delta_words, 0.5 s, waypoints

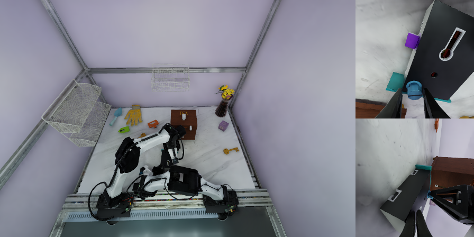R -99 853 292, 22 42 88, 10 -91 41, 1. L -36 840 384, 0 100 0, -96 0 -27, 29. Camera 904, 0 78 63, 100 0 0

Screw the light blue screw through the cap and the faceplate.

R right 3 down 28 near 9 tipnear 4 cw 1 open 1 L up 2 ccw 57 close 1
